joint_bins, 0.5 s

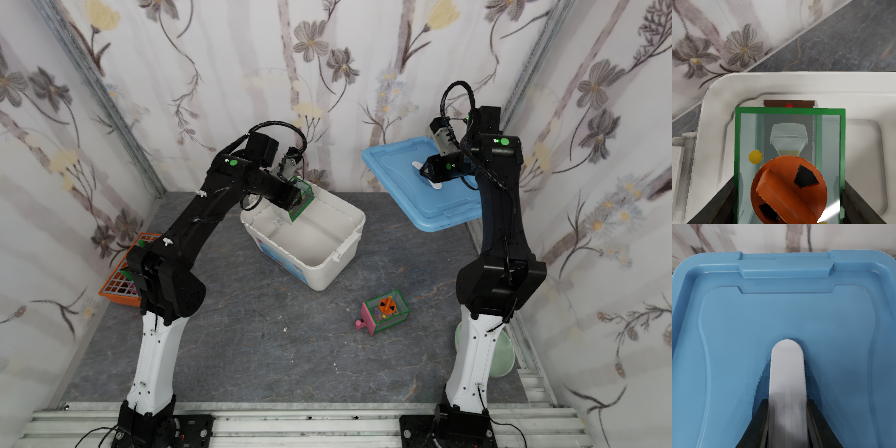R joints -7 129 147 -69 -24 -20, 547 -307 290, 63 33 -71, 40 -92 -7, 26. L joints -23 134 141 -60 8 13, 532 64 213, 50 -34 -79, -60 -80 -4, 66. Camera -57 -60 803, 63 -1 -77, 0 -100 1

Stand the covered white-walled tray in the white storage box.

128 128 128 128 128 128 0 128 132 96 151 127 128 135
